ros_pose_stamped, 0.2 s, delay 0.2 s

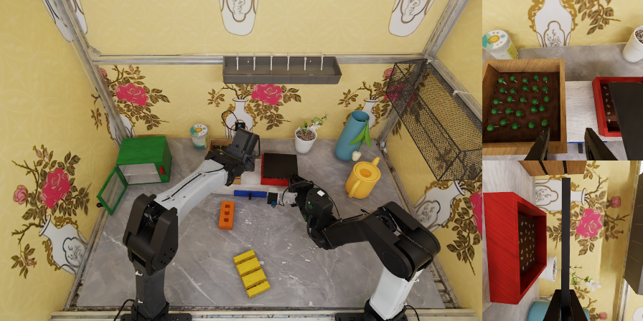R 428 -112 150, 96 25 -11, 12 0 99, 6. L 471 65 204, 74 -7 -67, -9 -100 0, 33. Camera -130 61 894, 65 0 -76, 0 -100 0
right_pose: {position: {x: 0.4282, y: -0.1122, z: 0.1499}, orientation: {x: 0.465, y: 0.584, z: 0.534, w: 0.398}}
right_gripper: {position: 0.0059}
left_pose: {position: {x: 0.4711, y: 0.0647, z: 0.2044}, orientation: {x: 0.912, y: -0.040, z: 0.408, w: 0.018}}
left_gripper: {position: 0.0329}

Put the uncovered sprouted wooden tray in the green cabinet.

right_pose: {position: {x: 0.4290, y: -0.1113, z: 0.1499}, orientation: {x: 0.464, y: 0.577, z: 0.541, w: 0.399}}
right_gripper: {position: 0.0000}
left_pose: {position: {x: 0.4701, y: 0.0665, z: 0.1989}, orientation: {x: 0.912, y: -0.034, z: 0.408, w: 0.012}}
left_gripper: {position: 0.0322}
